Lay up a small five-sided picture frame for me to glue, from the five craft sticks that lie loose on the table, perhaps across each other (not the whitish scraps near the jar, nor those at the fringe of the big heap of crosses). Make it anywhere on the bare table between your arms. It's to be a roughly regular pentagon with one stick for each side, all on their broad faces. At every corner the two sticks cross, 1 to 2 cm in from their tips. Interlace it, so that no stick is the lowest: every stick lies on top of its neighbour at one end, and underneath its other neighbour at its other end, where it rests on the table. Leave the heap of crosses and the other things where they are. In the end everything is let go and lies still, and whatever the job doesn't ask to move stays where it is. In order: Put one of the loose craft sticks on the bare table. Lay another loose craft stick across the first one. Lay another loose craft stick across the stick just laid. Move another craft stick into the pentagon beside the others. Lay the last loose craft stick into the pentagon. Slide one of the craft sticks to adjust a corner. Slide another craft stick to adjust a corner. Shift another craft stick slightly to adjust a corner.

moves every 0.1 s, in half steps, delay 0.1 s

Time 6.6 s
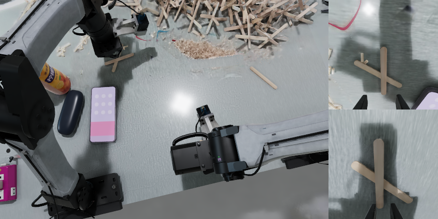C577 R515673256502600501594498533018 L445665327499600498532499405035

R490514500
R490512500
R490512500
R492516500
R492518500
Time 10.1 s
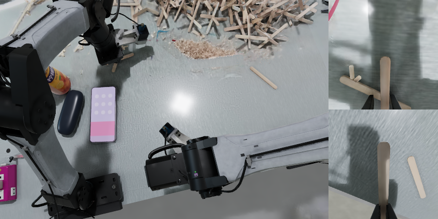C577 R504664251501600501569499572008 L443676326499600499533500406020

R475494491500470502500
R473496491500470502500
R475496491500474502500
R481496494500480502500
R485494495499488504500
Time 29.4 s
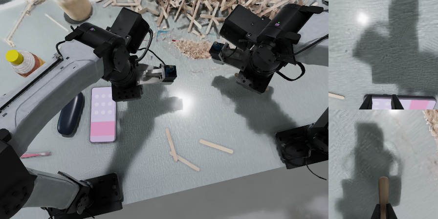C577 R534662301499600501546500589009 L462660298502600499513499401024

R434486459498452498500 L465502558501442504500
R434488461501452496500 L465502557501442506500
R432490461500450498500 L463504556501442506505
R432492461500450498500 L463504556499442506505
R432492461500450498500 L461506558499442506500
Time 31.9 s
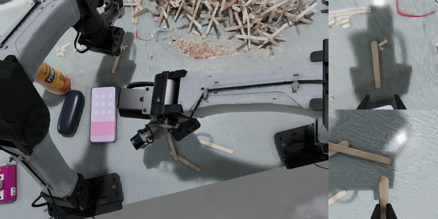C577 R490664277499600500445500584009 L445663325502600498595497469029

R497496493 L483508517501496506500
R497496493 L483508515501496506500
R499498494 L485508514
R501500496 L486506508
L493502507
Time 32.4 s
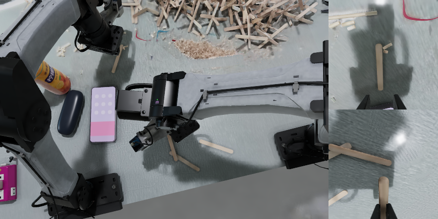C577 R489663276499600500444500583009 L444664327501600498596499471029

L497498504
hold
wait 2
R494518497
R491534496497498504500
R487544493
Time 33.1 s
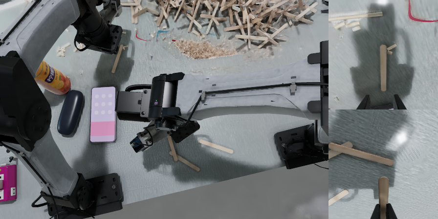C577 R489664275500600500443500582009 L443664327500600498596500472029

R487548493497498506500
R491536494
R493532495
R495528495
R499530496
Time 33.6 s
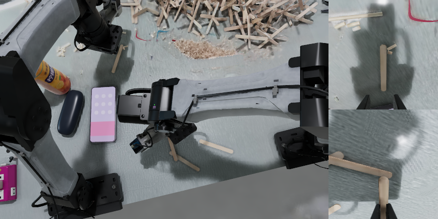C577 R488670275498600500443499582009 L443664327500600498596500472029

R503532496
R503528494
R503526496
R501526496
R503522496
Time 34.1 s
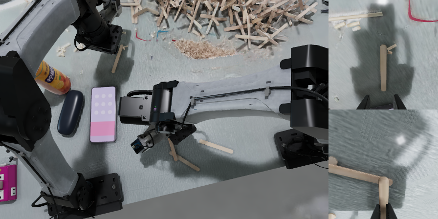C577 R487673275498600500443499582009 L443664327500600498596500472029

R503518494
R505512495
R505512495
R505512495
R505512495
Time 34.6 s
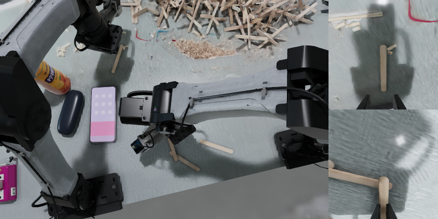C577 R487674275498600500443499582009 L443664327500600498596500472029

R505508495
R503506496
R501502496
hold
hold
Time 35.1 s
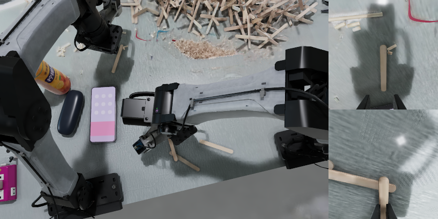C577 R488676275498600499442499582009 L443664327500600498596500472029

R500500498500500500515
R500500500500500500516
R500478500500500500511
R500456500
R509446498500510500500
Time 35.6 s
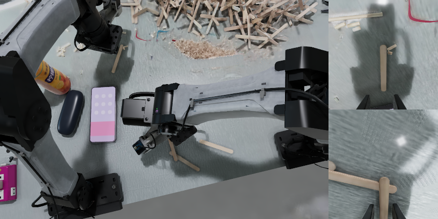C577 R488676275498600499442500582023 L443664327500600499596500472029

R511440494500518502500
R523436488502532502500
R532434484502544502500
R542444481502552502500
R552454481502556500500
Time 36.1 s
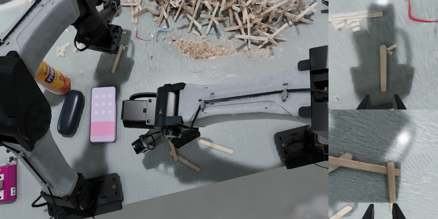C577 R491669272498600499453500588023 L443664327500600499596500472029

R554466484502560498500
R548470485502560498500
R545474486502562498500
R545476486504562501500
R547480486504562501505
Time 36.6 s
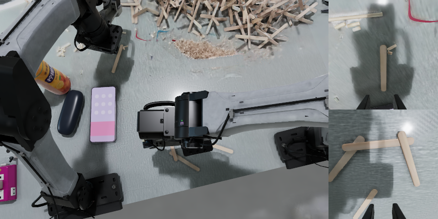C577 R500665267500600499483501599023 L443664327500600499596500472029

R545480488504560501505
R529482495504546503500
R525484497504542503500
R523488498504536503500
R521488496504534503500
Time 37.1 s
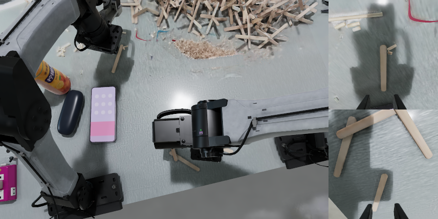C577 R508665264501600499511501599027 L443664327500600499596500472029

R517486497504530503500
R510486500503524505500
R510486500503522505500
R512488500503522505500
R513488498503524505500
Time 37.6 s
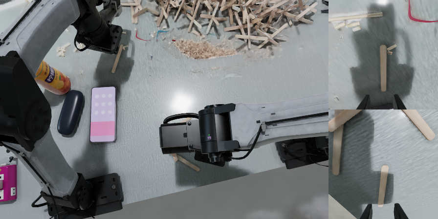C577 R511665263502600499525500597027 L443664327500600499596500472029

R508488500503520505500
R504488503503514507500
R497486504503510507500
R497486506503506507500
R495484505503506507500
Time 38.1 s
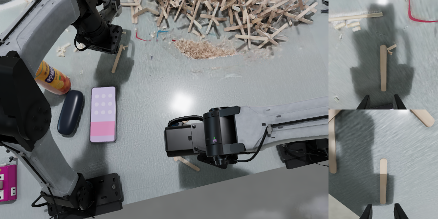C577 R513665262503600499533500595027 L443664327500600499596500472029

R495486505503504507500
R495486503503504507500
R497492504
R497496504
hold
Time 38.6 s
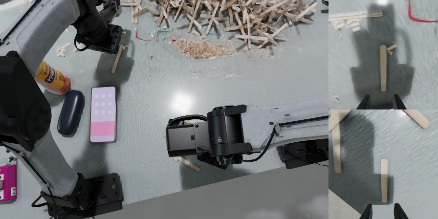C577 R513664262500600499535501594027 L443664327500600499596500472029

hold
hold
hold
hold
hold
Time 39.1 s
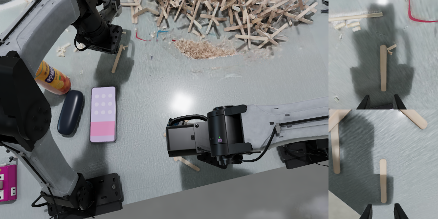C577 R513664262500600500535500594027 L443664327500600499596500472029

hold
hold
R504530499
R509560498500498500500
R513582496
R507574497
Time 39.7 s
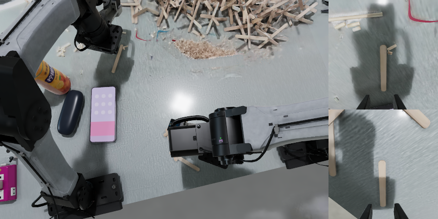C577 R514668262500600500535500594027 L443664327500600499596500472029

R493556497
R484534497
R490526498
R496522499
R502522500
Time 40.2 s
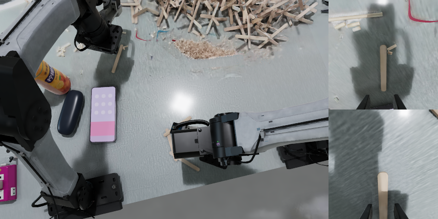C577 R514675262499600500534500594027 L443664327500600499596500472029

R504520501
R506518499
R508514500
R508514500
R510514500
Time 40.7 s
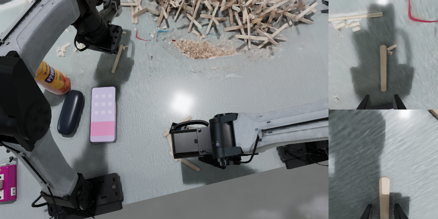C577 R513676262498600500534500594027 L443664327500600499596500472029

R510514500501498496495
R508510501501498496495
R508508501501498496480
R508506501499500496483
R508498501499500496492
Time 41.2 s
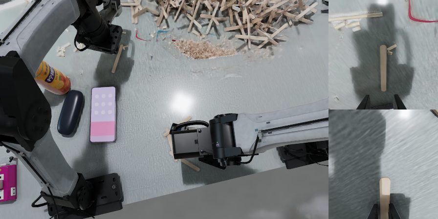C577 R513677262498600500534500594011 L443664327500600499596500472029

R508492501
R508466501
R508440501
R496428511501506496500
R480426521500512502500
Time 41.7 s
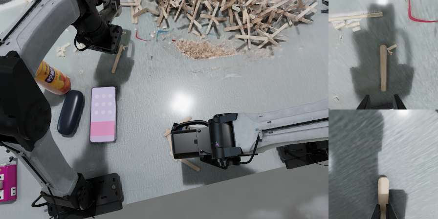C577 R514674262501600501534499594008 L443664327500600499596500472029

R469438535500524502500
R470448543500530500500
R477460536500528498500
R478474530499526496500
R483484527499524496500
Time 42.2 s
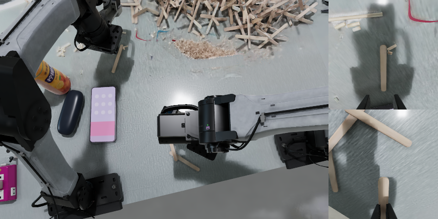C577 R508664267498600501545500590008 L443664327500600499596500472029

R483486527499522496500
R481486525498520500500
R485486517498516500500
R485488515498514500500
R485490514498514500500
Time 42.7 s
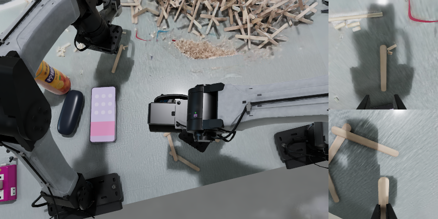C577 R505664271500600501555499583009 L443664327500600499596500472029

R483492515500514500500
R483492517500514500500
R485492515500512500500
R489490514500510502500
R494488511500508502500
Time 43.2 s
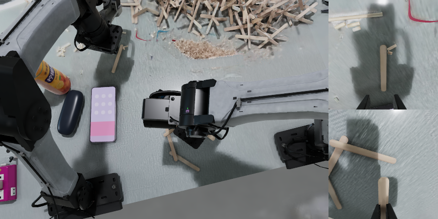C577 R502664273501600501560499580009 L443664327500600499596500472029

R494488509
R495488507
R495488507
R495490505
R495492503
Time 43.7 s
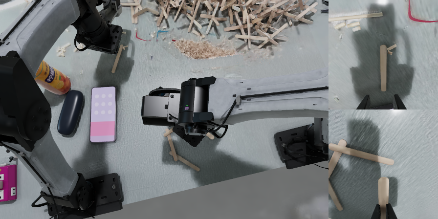C577 R502664274500600501562499578009 L443664327500600499596500472029

R500496500
R500498500
hold
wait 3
R495516503500498502500 L504524501
R493532507502496502500 L506544501
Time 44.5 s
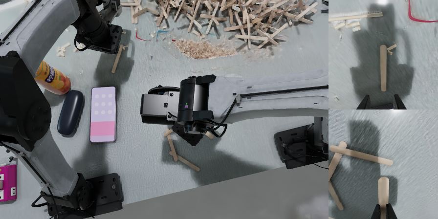C577 R502663274500600501563499578009 L443664327500600499596500472029

R490542508503496505500 L508556501
R494550509504494503500 L507554507
R499544508502494500500 L506546509
R497540507502494502500 L506546509
R497536506 L505542505
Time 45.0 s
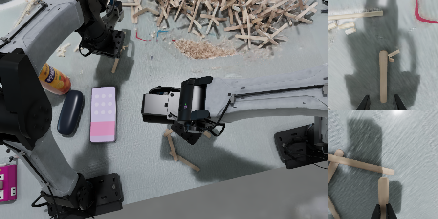C577 R500668275498600501563500578009 L443670327500600499596500472029

R502538502 L506540503
R504538501 L506540501
R504532501 L506536499
R504530501 L504536499
R504528501 L504536499
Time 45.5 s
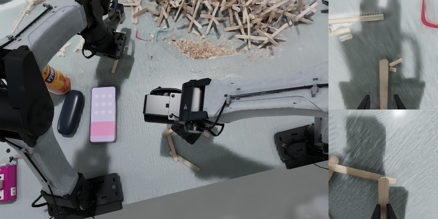C577 R500671276497600501562501578009 L443674328500600500596500473029

R506528501 L504534499
R508524500 L505530497
R508520500 L505526497
R508518500 L505522497
R508518500 L505522497
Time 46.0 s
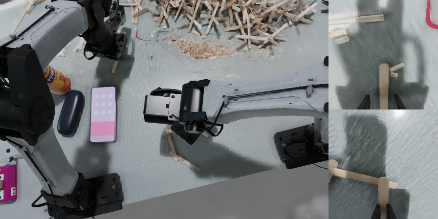C577 R499673276496600501562501578009 L443676328500600501596500473029

R508518500 L505522497
R508516500 L505520497
R504510501 L503514496
L503514496
L503514496
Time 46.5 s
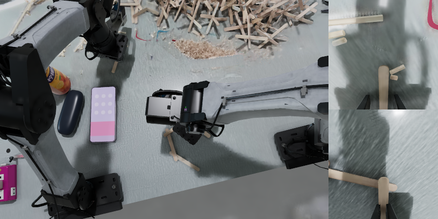C577 R500675276498600501561500579009 L443676328499600500596501473029

L503514496
L503514496
L503514496
R502500500500502498516 L503514496
R502502500500502498516 L503514496
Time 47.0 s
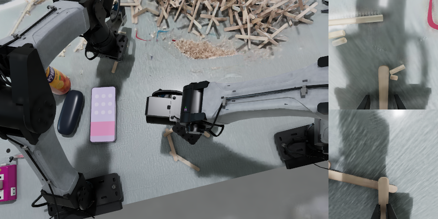C577 R500675276497600502561500579011 L443676328499600500596501473029

R500478500500500498511 L503510496496500499489
R500454498 L503506496496500499489
R503434507 L503504496496500499482
R505420517 L501504496496500499488
R515408531501500504506 L501502496496500499495
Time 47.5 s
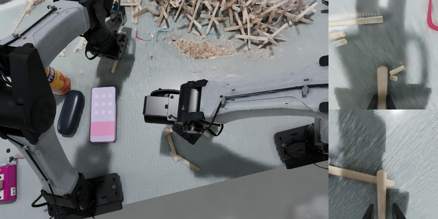C577 R501673276500600502561499579023 L443676328499600500596501473012

R524402543499502504506 L501498496
R526410544 L501496496
R535422551500498500507 L501476496
R542434557498496500507 L501456496
R542444557 L501444496
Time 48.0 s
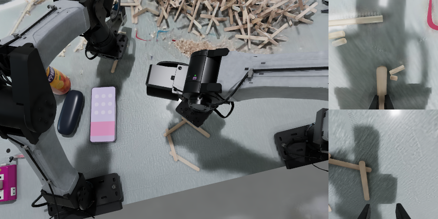C577 R505659285499600502563499578033 L443676328499600499596501473009

R541454563500494502507 L512440488
R539460564499492504507 L522438478
R537466562499492504500 L528438471
R537470564499492504508 L540430461506500499500
R533472561499492504508 L546428448507500497500
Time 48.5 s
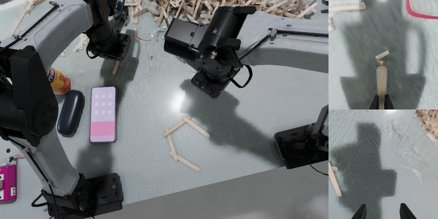C577 R514656300502600501564498577043 L447672324498600496596500472009

R533472565501492506505 L555430437506500499500
R520474544501492506500 L537442454
R520480544501492506507 L537450454505496497500
R521484549501492506507 L538458448505496497500
R527486562501494506500 L547460435504496499500
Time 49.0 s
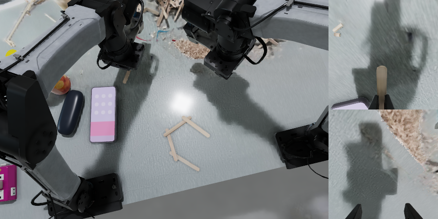C577 R521655311502600500563498578053 L457666315498600496595501469009

R519486550501494504500 L539458454507498497500
R511492541499492504505 L543460457507498495500
R508496534499492504505 L541464453507496495500
R511498539499494504500 L548468440507496497500
R506496532 L543466457507496495500
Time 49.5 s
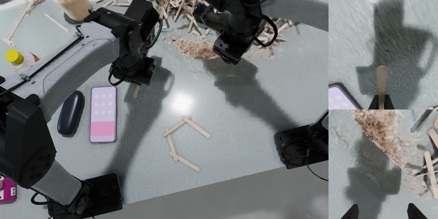C577 R526655319503600500562499578059 L466664303497600495595502468009

R496492522501496506500 L545466457509496496500
R488488510503496507500 L545470456507494493500
R486486508503498507500 L551472442507494495500
R486486508503498507500 L542470459507496493500
R486486508503498507500 L542470459507496493500
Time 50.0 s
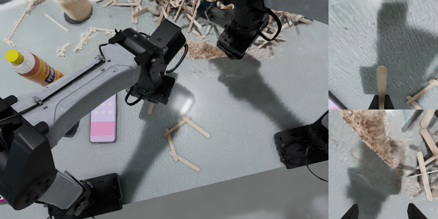C577 R528656322503600499561499579059 L476664292496600495594502466009

R489488506501500506500 L545472457507494493500
R492494500 L553472445507494493500
R496496499 L543472457507496493500
L540474459507494493500
L543474457505494493500
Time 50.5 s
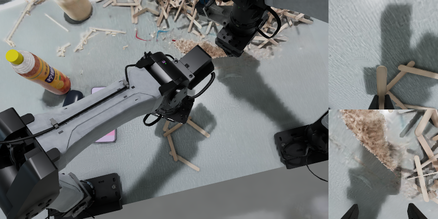C577 R527655323501600501561499579059 L486664281496600496593502464009

L553476447505494493500
L543476457505496493500
L544480459505494493500
L543482463505494493500
L546484462505494495500
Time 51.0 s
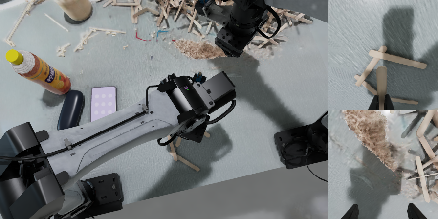C577 R527655323500600500561500579059 L494664272496600497593503464009

L545486464503496494500
L536486480503496494500
L528488489503494494500
L526486491503494494500
L528486489503496494500
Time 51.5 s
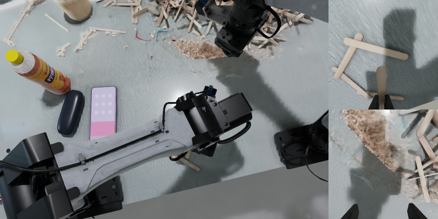C577 R527655323500600500561500579059 L500665265496600498594503465009

L526486491503498494500
L523486494503498494500
L523486494503498494500
L523486494503498494500
L523484494503498494500
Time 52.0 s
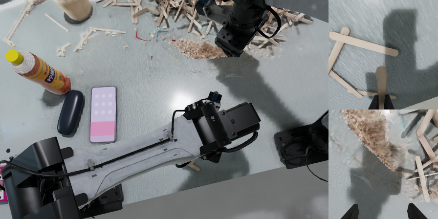C577 R527655323500600500561500579059 L503665261496600498594503465009

L518484499503498494500
L513482505503498494500
L511482506
L509482508
L509482508
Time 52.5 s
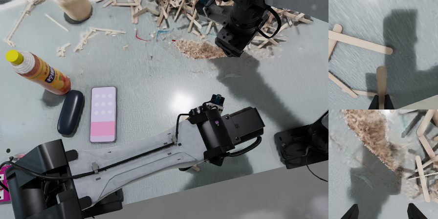C577 R527655323501600500561500579059 L504666260497600498594503466009

L507484505
L503486505
L500490502
L498492502
L498492502
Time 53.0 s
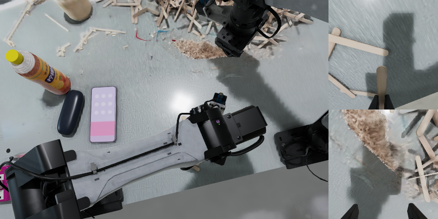C577 R527655323501600500561500579059 L506665261498600499594501466009

L498492502
L500494502
L500494502
L500494502
L500496502
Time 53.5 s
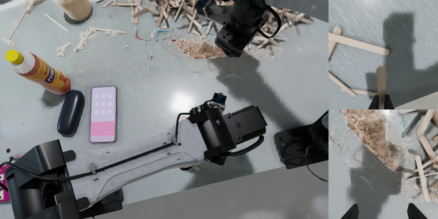C577 R527655323501600500561500579059 L505664261498600499594501466009

hold
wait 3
L499522508502498500500
L497538514504496499500
L497550516
L493556515504496501500
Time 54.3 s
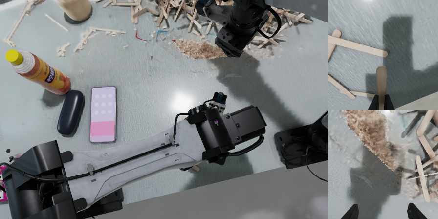C577 R527655323501600500561500579059 L506665261500600500594500466009

L497548514
L498548510
L497548506
L493550503
L491552502497498506500
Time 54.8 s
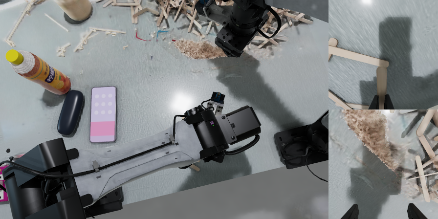C577 R527655323501600500561500579059 L506669263502600503594499467009

L491548502497498506500
L490546500497498506500
L490546500497498506500
L490542498497498507500
L490538498497498507500
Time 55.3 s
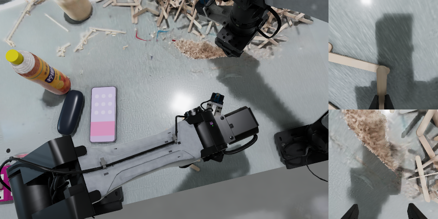C577 R527655323501600500561500579059 L506672263503600503594498467009

L488534498497498507500
L490530498497498506500
L490530498497498506500
L488530498497498507500
L488528498497498507500
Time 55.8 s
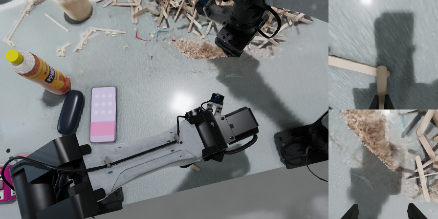C577 R527655323501600500561500579059 L506674263502600503595499468009

L492518499
L496506499
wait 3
L498494500
L500484500
L499486504
L499488508
L499490508
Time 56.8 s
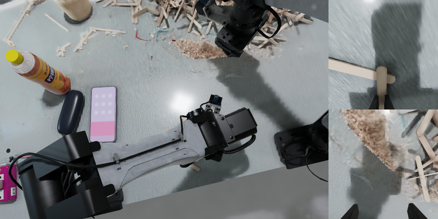C577 R527655323501600500561500579059 L505676263500600502595501468009

L501494504
L502494502
L502492500
L502492500
L502492500
L502492500
L502492500
L504494501
